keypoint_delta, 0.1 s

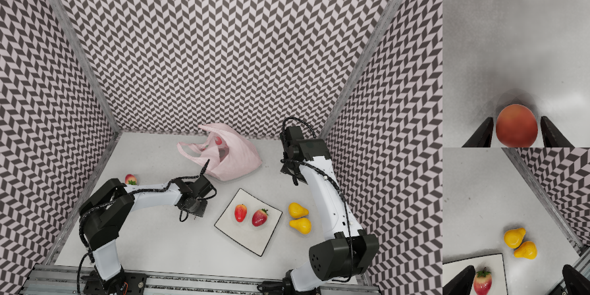R 309 618 418, 47 84 27, 74 -21 -64, 92. L -86 858 410, 8 95 30, 95 2 -32, 49. Camera 881, 2 75 66, 100 -2 0

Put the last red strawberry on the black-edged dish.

R500500500497501503503499497 L501496501506499501497500503
